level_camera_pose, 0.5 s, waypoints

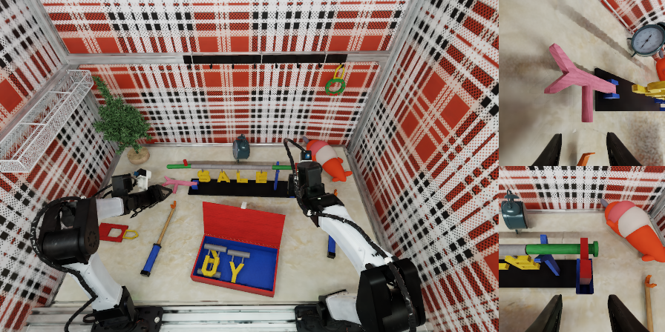R 180 682 522, 3 56 83, 100 -1 -3, 44. L -338 827 553, 52 59 62, 76 -65 -2, 44. Camera 882, 0 76 65, 100 0 0
R545671380503556583600499497044 L416707388552559562576435498044

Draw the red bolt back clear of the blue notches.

R546672387502554584600500497045 L420710395552558562576436496045
